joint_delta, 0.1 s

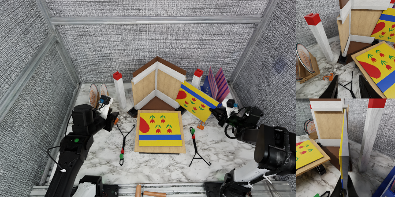R joints -22 90 30 43 -69 -16, 361 -285 171, 68 73 -10, 73 -68 0, 6. L joints -5 47 44 -24 22 11, 285 219 267, 79 -44 -42, -49 -87 -1, 35. Camera -151 66 873, 65 -1 -76, -2 -100 0

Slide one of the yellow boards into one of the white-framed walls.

R511474523439525481494 L500500500500500500499
